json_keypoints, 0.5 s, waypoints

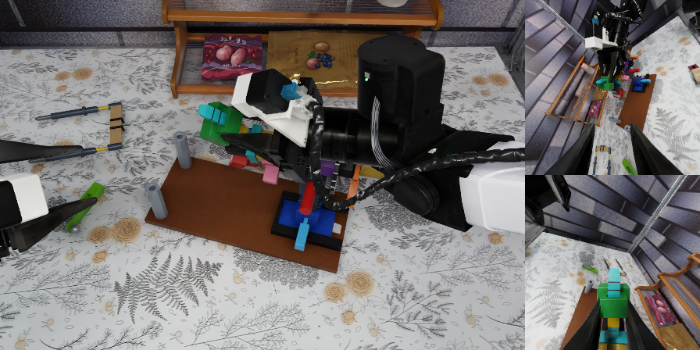R 306 23 229, 34 91 -23, 89 -23 41, 30. L 207 177 263, 51 -81 -29, -69 -19 -69, 49. Camera -30 4 590, 59 -2 -81, -2 -100 1
{"right": {"points": [265.3, -86.1, 256.7, 283.7, 29.1, 219.0, 328.1, 17.8, 239.3]}, "left": {"points": [145.7, 274.3, 297.0, 183.1, 170.4, 238.5, 231.3, 183.9, 286.6]}}

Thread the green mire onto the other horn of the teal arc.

{"right": {"points": [264.8, -90.5, 248.5, 284.7, 23.7, 209.3, 327.0, 12.8, 227.8]}, "left": {"points": [145.7, 274.3, 297.0, 183.0, 170.4, 238.4, 231.3, 183.9, 286.7]}}
